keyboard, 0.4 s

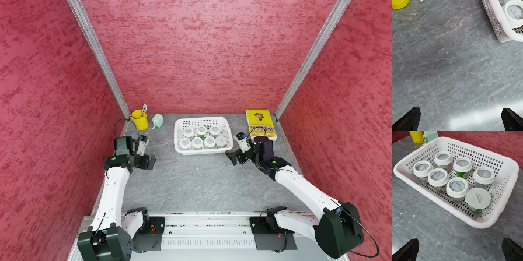R 202 703 441, -53 55 65, 78 1 63, 93. L -248 711 387, 13 83 54, 97 0 -23, 93. Camera 891, 1 78 63, 100 -1 0

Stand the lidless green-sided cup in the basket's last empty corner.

esc
